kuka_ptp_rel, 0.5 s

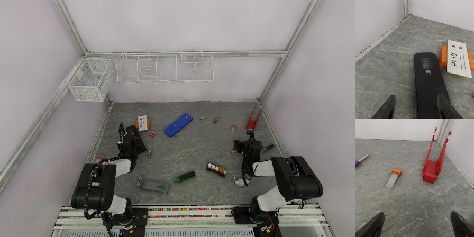R joints 2 90 19 48 17 -3, 372 -342 67, 88 -27 -39, -22 -96 16, 92. L joints -4 85 26 29 -24 -17, 374 348 83, 81 36 -46, 43 -90 5, 56. Camera -118 54 881, 63 0 -78, -1 -100 -1

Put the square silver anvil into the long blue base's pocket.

L: PTP_REL {A1 -1.65, A2 -0.87, A3 12.59, A4 -29.67, A5 4.68, A6 -19.37}
L: GRIP(54.2)
